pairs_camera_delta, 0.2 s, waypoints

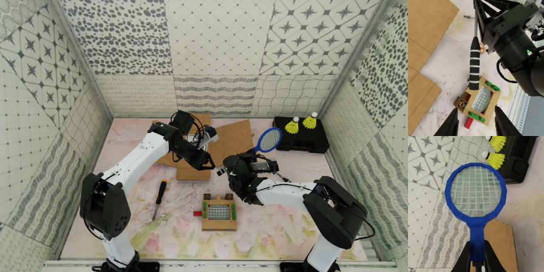R 194 66 861, 44 -56 70, 30 83 48, 16. L 18 102 785, 68 48 56, 47 30 -83, 42. Camera 882, 0 -64 -77

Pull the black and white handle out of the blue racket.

R: rotation rx=+0.0 ry=+0.0 rz=+0.0 grip=-16 | L: position x=+17 y=-7 z=+13 rotation rx=+4.0 ry=+2.5 rz=-2.6 grip=-1
